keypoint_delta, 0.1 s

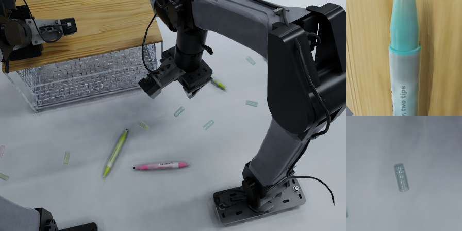R 22 586 418, -7 100 0, -58 -4 81, 60. L -331 503 506, -19 68 71, 16 73 -66, 12. Camera 703, 0 87 50, 100 0 0

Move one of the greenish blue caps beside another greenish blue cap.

R489521498529495499507505492 L500507497500496502503515487
